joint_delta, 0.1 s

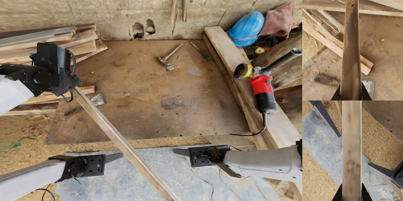R joints 136 83 70 -78 30 93, -114 -87 177, 35 35 -87, 70 -72 -1, 22. L joints -9 81 62 -41 -34 -43, 349 351 183, 49 49 -72, 69 -72 -2, 23. Camera 57 -3 563, 43 -5 -90, -7 -100 3

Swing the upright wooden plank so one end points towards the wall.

R531494526414541612478 L406586624525445461477
